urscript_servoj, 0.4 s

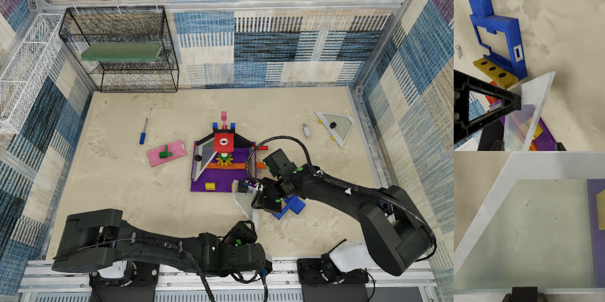R joints 33 83 41 -31 -25 -47, 196 -94 56, -2 50 -87, 99 -9 -7, 16. L joints -90 95 50 -13 -40 60, 110 -59 92, 63 -40 -66, -40 56 -73, 32. Camera -102 -11 898, 51 1 -86, -1 -100 -2
servoj([0.5728, 1.4531, 0.7236, -0.5357, -0.4344, -0.8254]) # right
rq_move(212) # right
servoj([-1.5683, 1.6538, 0.8700, -0.2291, -0.7009, 1.0405]) # left
rq_move(167) # left

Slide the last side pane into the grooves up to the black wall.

servoj([0.5173, 1.4902, 0.7165, -0.3924, -0.5342, -0.9005]) # right
rq_move(255) # right
servoj([-1.2845, 1.4759, 0.6652, 0.0155, -0.1561, 1.1640]) # left
rq_move(166) # left
